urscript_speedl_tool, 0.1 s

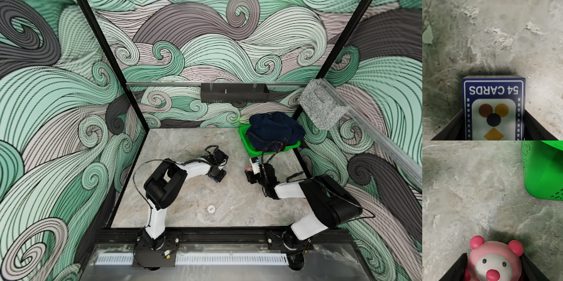R 247 772 410, -24 62 75, 95 -1 31, 58. L 43 782 392, 24 93 27, 76 -1 -65, 60. Camera 799, 0 76 65, 100 0 0

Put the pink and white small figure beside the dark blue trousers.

speedl(in_tool([-0.021, 0.003, 0.015, 0.03, 0.05, -0.01]), a=5) # right
rq_move(209) # right
speedl(in_tool([-0.002, 0.000, -0.004, 0.00, 0.00, 0.00]), a=5) # left
rq_move(204) # left
